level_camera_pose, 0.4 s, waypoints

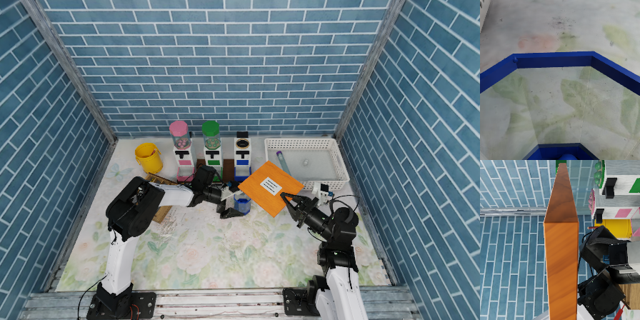R 138 626 372, -72 0 70, 1 100 0, 6. L 5 827 459, 91 41 -6, -7 0 -100, 91. Camera 867, 0 77 64, 100 0 0
R535657343428500570501600500006 L501707365591541494493500400091

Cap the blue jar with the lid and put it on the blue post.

R535657343428500570501600500000 L502707365591542495495501400052
